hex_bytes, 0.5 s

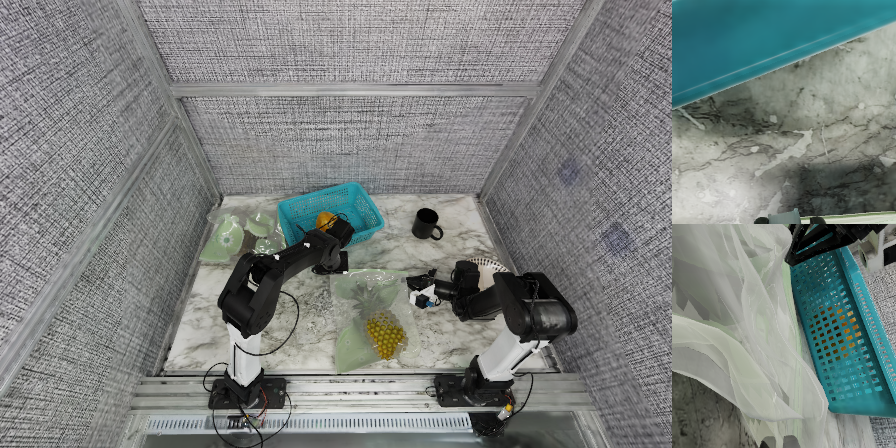R 220 813 424, -88 25 40, 3 -82 57, 4. L -8 823 472, 10 96 25, 99 -11 1, 20. Camera 887, 0 78 63, 100 0 0

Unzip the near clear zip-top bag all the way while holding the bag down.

7F580E7ED7FD7F2818FFF8139D68327EE8177F6CAD
